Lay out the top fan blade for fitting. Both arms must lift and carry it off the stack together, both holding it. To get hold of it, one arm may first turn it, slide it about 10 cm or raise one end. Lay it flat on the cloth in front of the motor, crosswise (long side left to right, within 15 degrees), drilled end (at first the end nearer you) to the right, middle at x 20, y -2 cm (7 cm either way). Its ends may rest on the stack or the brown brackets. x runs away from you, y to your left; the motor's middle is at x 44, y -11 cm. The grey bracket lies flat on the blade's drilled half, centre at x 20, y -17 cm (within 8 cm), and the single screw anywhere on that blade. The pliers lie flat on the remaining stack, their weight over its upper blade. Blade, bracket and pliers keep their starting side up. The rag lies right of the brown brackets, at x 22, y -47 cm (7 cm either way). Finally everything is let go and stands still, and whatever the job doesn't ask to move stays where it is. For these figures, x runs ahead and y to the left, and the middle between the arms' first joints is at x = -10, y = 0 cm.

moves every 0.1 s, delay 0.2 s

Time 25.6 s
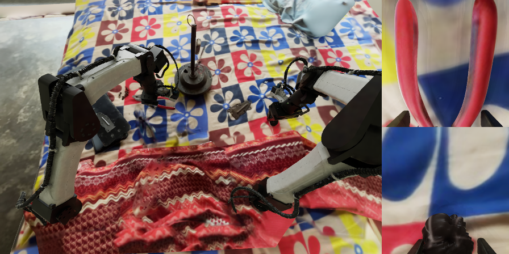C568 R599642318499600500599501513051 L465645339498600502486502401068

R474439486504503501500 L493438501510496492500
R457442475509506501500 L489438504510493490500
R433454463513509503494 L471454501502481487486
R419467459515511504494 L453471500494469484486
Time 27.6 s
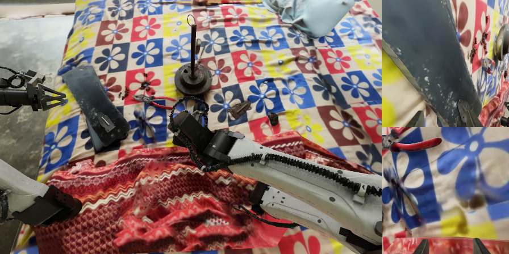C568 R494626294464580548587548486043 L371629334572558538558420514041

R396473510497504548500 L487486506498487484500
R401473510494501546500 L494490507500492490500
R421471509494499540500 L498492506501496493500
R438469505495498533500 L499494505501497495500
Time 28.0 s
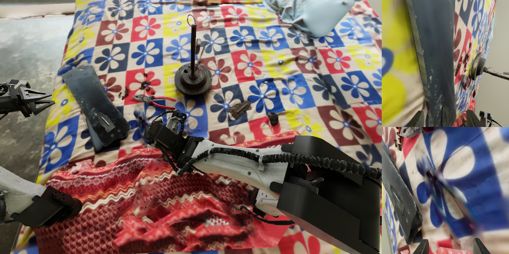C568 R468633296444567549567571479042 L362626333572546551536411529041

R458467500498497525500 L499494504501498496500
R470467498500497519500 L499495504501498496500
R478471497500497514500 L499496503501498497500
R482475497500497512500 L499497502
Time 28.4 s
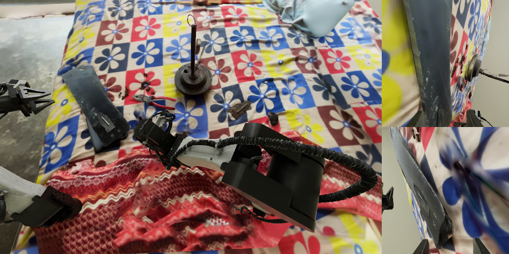C568 R454633299432556547550583474042 L362625334572544553533410529041

R484477496501497510500
R484478497501497510500
R487481497501498508500
R491485498501498506500
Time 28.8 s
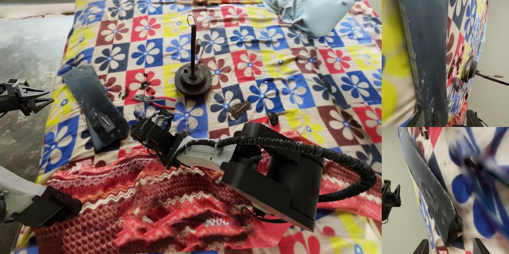C568 R452630299429552546545585474042 L362624335573542554531409529041

R496492498
R499496499
R500498500
hold
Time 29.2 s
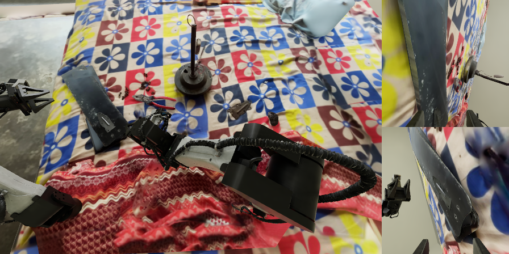C568 R449627298425548545541588475042 L362624335573542554531409529041

hold
R499504501
R498509502500501500500
R494521504501502500500
R491534505500503500500
R491539505
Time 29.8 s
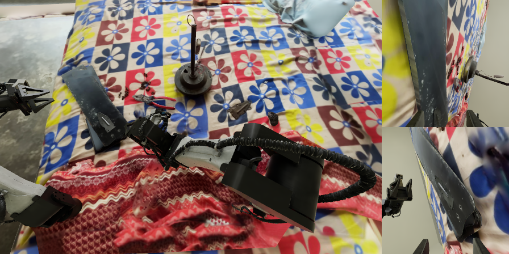C568 R448626298424546546539589476042 L362624335573542554531409529041

R493534506501504500500
R494520509502504502500
R495513509502504502500
R498508508502503501500
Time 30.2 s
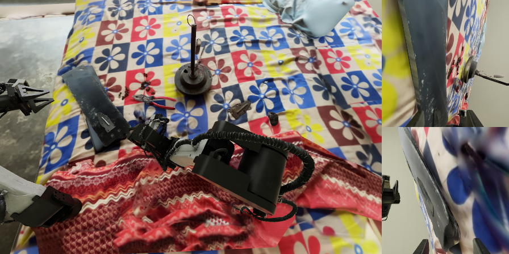C568 R446638298425548544541588474042 L362624335573542554531409529041

R500506507502503500500
R502506506501503499500
R503508506501503499500
R504509505501503498500
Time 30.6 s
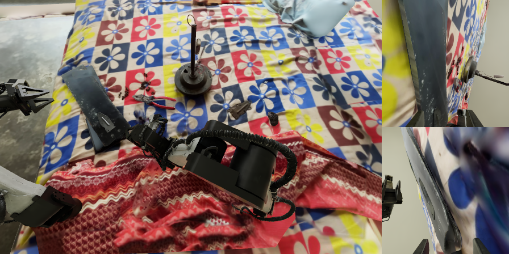C568 R444639299423545545538589475042 L362624335573542554531409529041

R504510505501503498500
R504509505500503498500
R503506504
R502502503
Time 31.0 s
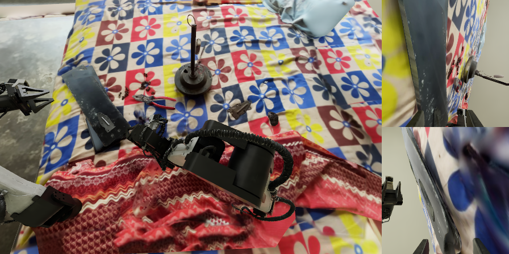C568 R444640299424545546538589475042 L362624335573542554531409529041

R502502502
R502502501
R502502501
R501502500
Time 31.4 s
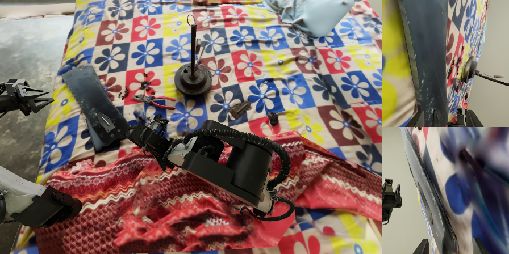C568 R444640300425545548538589475042 L362624335573542554531409529041

R501502500
R501502499
R501502499
R501502499
R501502499
R501502499
R501502499
R501502500
R496502502
R491501505
R485501509
R483501510
R484502509
R486502509
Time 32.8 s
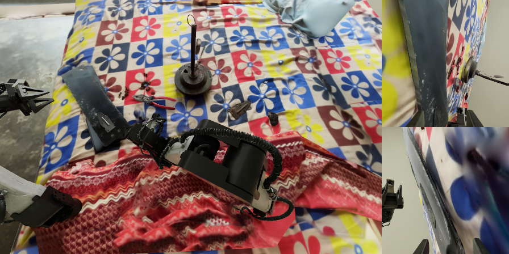C568 R440640302424544548536590475042 L362624335573542554531409529041

R492502506499500497500
R496502503499500497500
R500502501
R500502500
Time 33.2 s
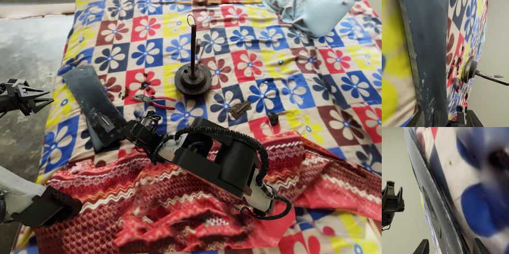C568 R436640304424544548536590475042 L362624335573542554531409529041

R500502500499499498488
R500502500499499498488
R500501500500499499493
R498498501
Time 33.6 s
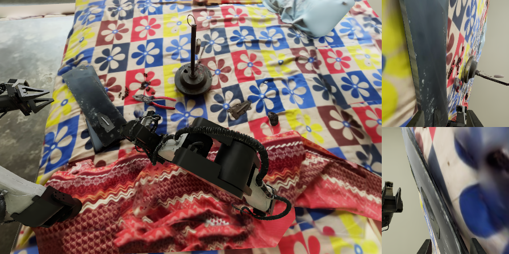C568 R437641304425546548538589474031 L362624335573542554531409529041

R499498501
R499498501
R499498500500499500492
R499498500500499500492
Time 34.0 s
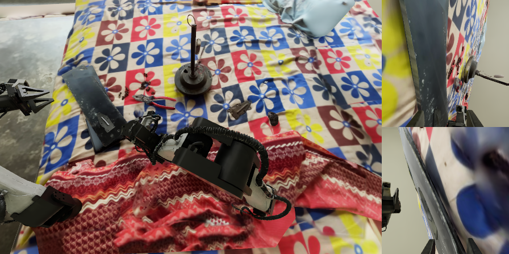C568 R437641304425546548539589474030 L362624335573542554531409529041

R498497500501499501495
R498495501
R498495501
R498495501
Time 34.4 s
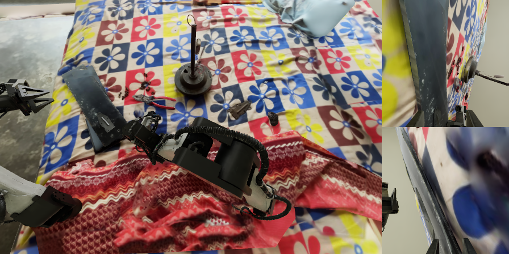C568 R437642304426548547540588474023 L362624335573542554531409529041

R498495501501500502495
R498495501501500502495
R498495501
R498495501
R498495501
R498495501
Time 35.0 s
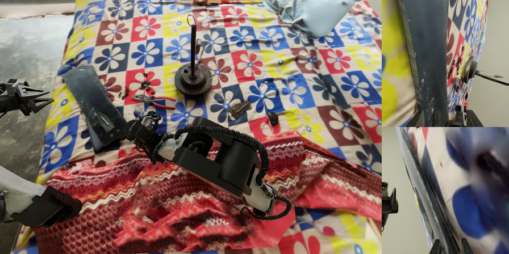C568 R437642304426548547540588474018 L362624335573542554531409529041

R498496501501500501495
R498496500501500501495
R498497500
R499498500
hold
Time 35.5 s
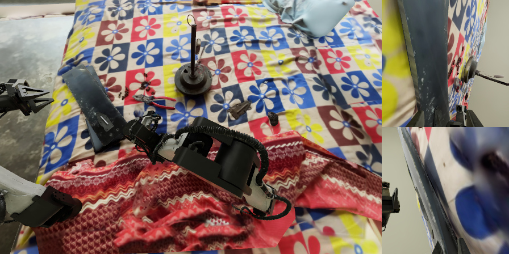C568 R437641304425547547539588474014 L362624335573542554531409529041

hold
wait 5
R500493500500501504500
R499485500499501508500
R501475503499501513494
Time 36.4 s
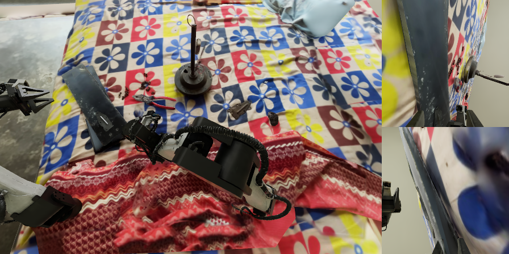C568 R437641304425546547538589475014 L362624335573542554531409529041

R504468505497502516494
R512466511495499512500
R518466516493497507500
R520466518493496503500
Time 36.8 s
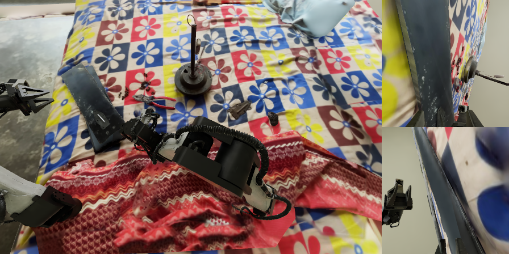C568 R435636306421538548531592477010 L362624335573542554531409529041

R519470515494496501500
R513482504494497499500
R508492496495497498500
R504494493495498498493
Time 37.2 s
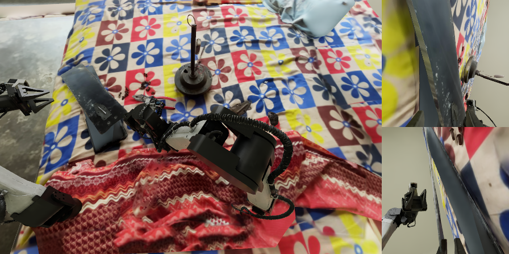C568 R440628314418535545526593474007 L362624335573542554531409529041

R504495493496498498493
R504495492495498498494
R504497492495498497494
R504501492495498497494
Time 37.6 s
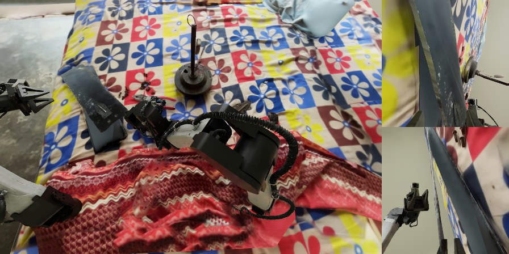C568 R440626314418535545525593475007 L362624335573542554531409529041

R504507493495498496495
R504513494495499496495
R503515494495499496495
R503516494495499496495
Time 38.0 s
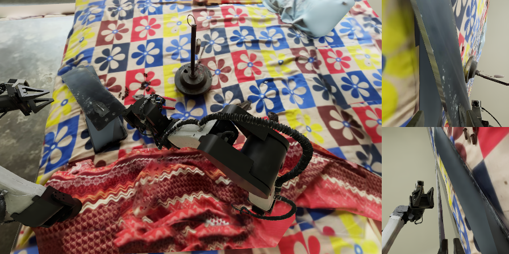C568 R440622314417533544525594475006 L362624335573542554531409529041

R504515496495499496495
R504514497496500497495
R503513496496500497495
R503513496496500497495
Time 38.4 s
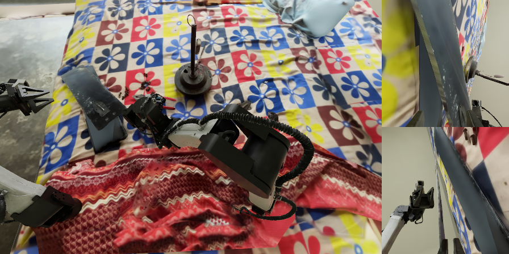C568 R441622314417533544525594475006 L362624335573542554531409529041

R503513496496500497495
R503513496497500497495
R503513496497500496495
R503513496497500496495
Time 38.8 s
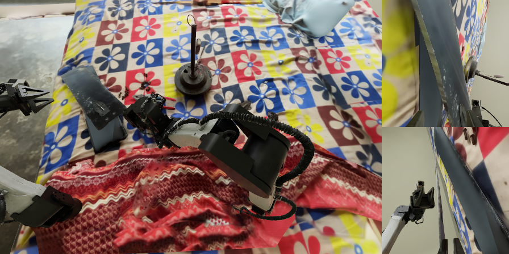C568 R441622314417533544524594474006 L362624335573542554531409529041

R503512497498500496495
R503512497498500497495
R503512497498500497495
R503511497498500497495
R502510498498500497495
R501508498498500497495
R501508498
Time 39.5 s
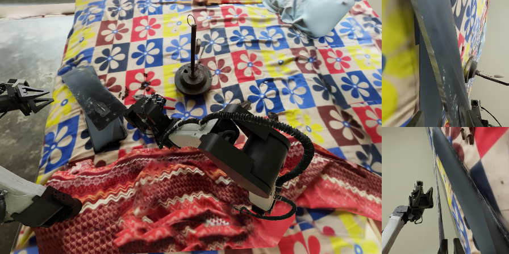C568 R441623314417534544525593474006 L362624335573542554531409529041

R501507498
R501507499
R501506499
R501506499
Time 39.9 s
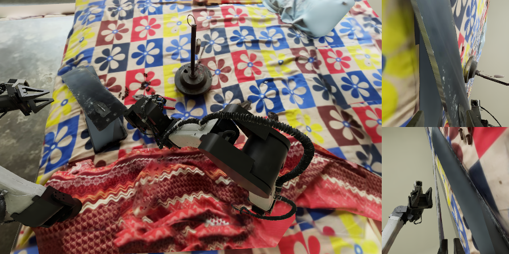C568 R441623314417535543525593473006 L362624335573542554531409529041

R501506499
R501506499
R501506499
R501506499
R501506499
R501506499
R501506499
R501506499
R501505499
R501505499 L505506505499501500500
R501505499 L509512511499502500500
R501505499 L516522520499504501500
R501505499 L521530529499505502500
R501505499 L521529531500505503500
R501505499 L517525530501504504500
R501505499 L506515521502501504500
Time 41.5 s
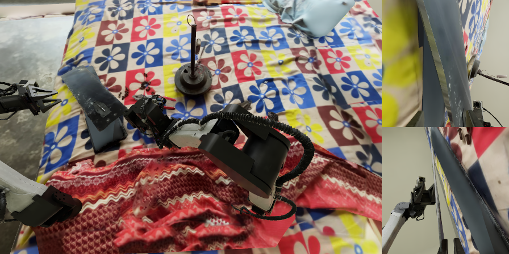C568 R441623314417535543525593473006 L367630338575542550530410531041

R501505499 L500507515502500503500
R501505500 L497503510502499503500
R501505500 L497503508502499502500
R501505500 L498503507
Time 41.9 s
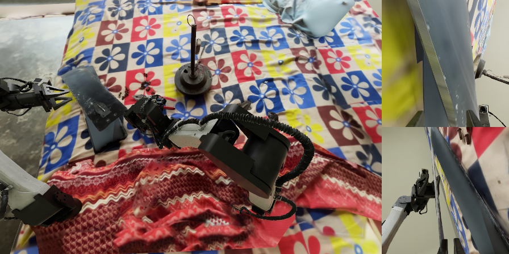C568 R441623313417535543525593473006 L371635343576543548533410530041

R501505500 L499503506
R501504500 L503503508
R501504500 L507502509
R501504500 L512502510
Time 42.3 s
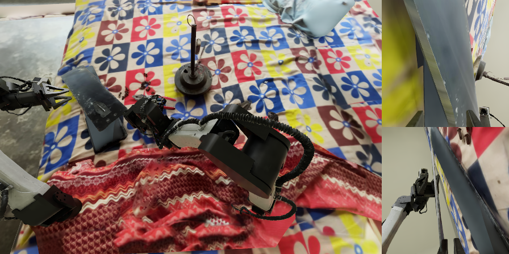C568 R441624313417535543526593473006 L370635344575544549533410529041

R501504500 L517502511
R501504500 L518500511
R501504500 L516496511
R501504500 L510493508
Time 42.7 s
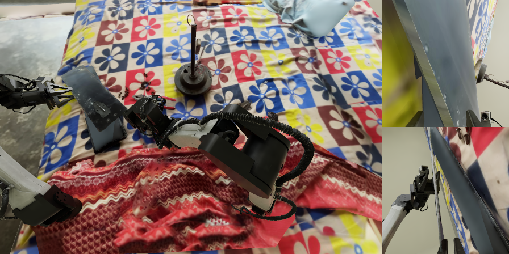C568 R441624313417536543526593473006 L373637347575544549533411530041

R501504500 L505491504
R501504500 L503491502
R501504500 L503491500
R501504500 L503491500
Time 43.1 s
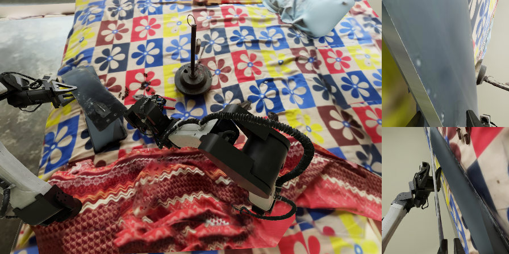C568 R441624313417536543526593473006 L375638349575544549532410531041

R501504499 L503491500502501502500
R501503499 L502493499501501502494
R501503500 L500495499501501502494
R501503500 L498496499502501502488
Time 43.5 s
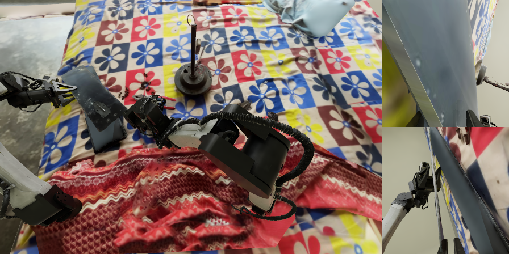C568 R441624313417536543526593473006 L375638349575544549532410530039

R501503500 L497497498502501501488
R501503500 L496498498502501501488
L496499498501501502488
L497500498501501502488
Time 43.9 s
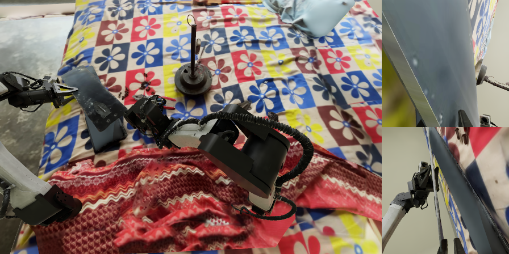C568 R441624313417537543527592473007 L376638349575544549532410530024

L497501498500501502489
R500497501 L496502498501501503490
R500494502503500502493 L496503498501501505491
R499492502504500502493 L495505498502502506492
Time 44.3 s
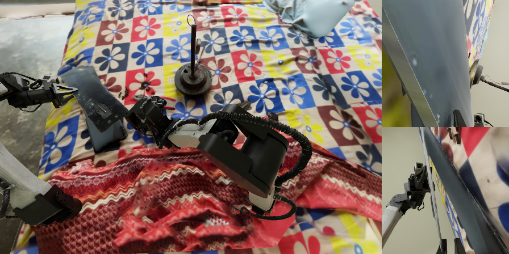C568 R442626313418539542528591469008 L376637349576541550529409531016

R499492502504500502493 L496505498502502507495
R499492502504500502493 L496505498502502507495
R499492502504500502493 L497505499502502506504
R499492502504500502493 L497505499502502506500
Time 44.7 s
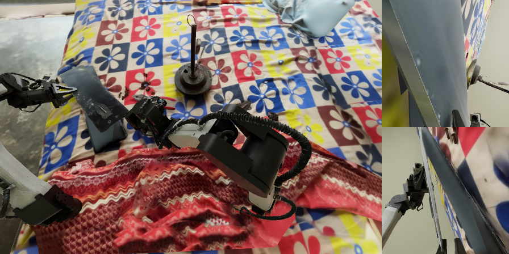C568 R442627313418540542528591469008 L376636349577540550527409531015

R499493502504500502493 L497505499502502506500
R499492503504500502493 L497505499502502506500
R499492503504500502493 L497504500502502506500
R499492504504500501493 L497504501501502506500
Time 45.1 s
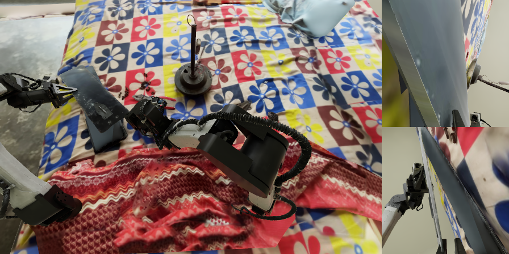C568 R442627312418540541528591469008 L376636349577540550528409531015

R499493504503500501493 L497504501501501505500
R499492504503500501493 L497504501501501504500
R499492504503500501493 L497504501501501504500
R499493503503500501493 L497504501501501504500
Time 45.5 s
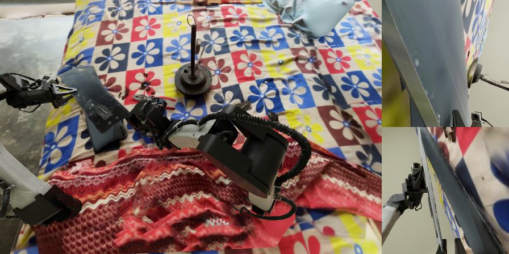C568 R442627312418540541528591469008 L376636349577541549529409530015

R498493503503500501493 L497504501501500503500
R498493503503500501493 L498504501
R498493503503500501493 L498504501
R497491503503500501514 L498504501
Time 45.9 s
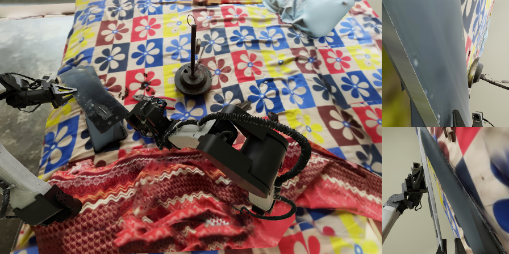C568 R442627312418540541529591469008 L376636348577542549530409530015

R495489504503500501508 L498504501
R492487506502500503506 L498503501
R485470512504502511500 L501498501498498496500
R480462515504503514500 L505493500496496490504
R482469513502503513500 L505493500496496490500
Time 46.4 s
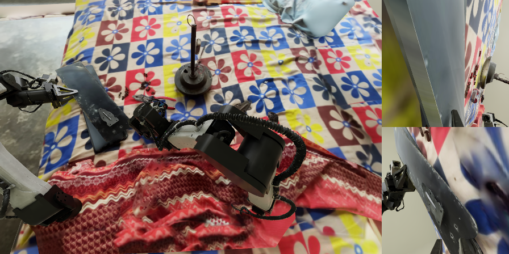C568 R443634310421549538539587470016 L374639349573548548541412525013

R486476511501504512500 L505493500496496490500
R489481509500504510500 L504493500496497490500
R491483508499504510495 L504493500496497491500
R492482508500504510495 L504493500496498492500
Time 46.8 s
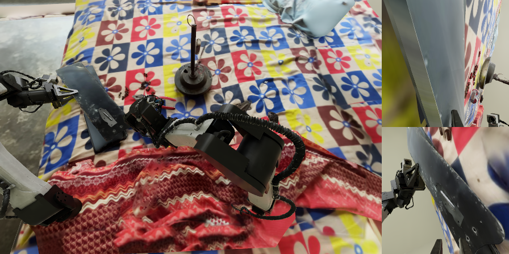C568 R440630312420545539537589473016 L374639349574547548540412525012

R492482508500504510494 L504494499497498493500
R493482507500504510500 L503495499497499495500
R493482507499504511491 L502496500498499496504
R493482507499504511493 L502496500499499496500
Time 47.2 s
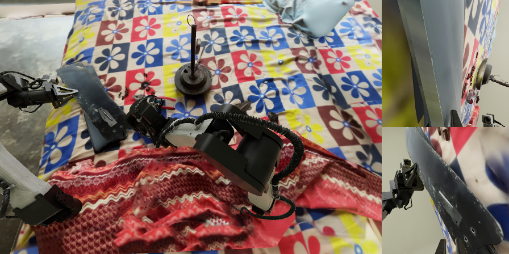C568 R440630312420546539537589473008 L374639349574546549537411527011

R493482507499504511500 L502497499499500497500
R493483507499504510500 L501498499
R493484506499504510500 L501498499
R494486506499503509500 L501500499499500498504
